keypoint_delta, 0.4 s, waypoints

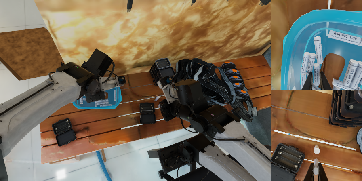R 201 565 191, -23 87 44, 89 0 46, 10. L -62 589 244, 9 95 30, 28 27 -92, 15. Camera 615, 15 91 39, 99 -16 0

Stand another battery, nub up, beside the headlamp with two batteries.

R501506502500500502491500497 L499508501498500503500503495
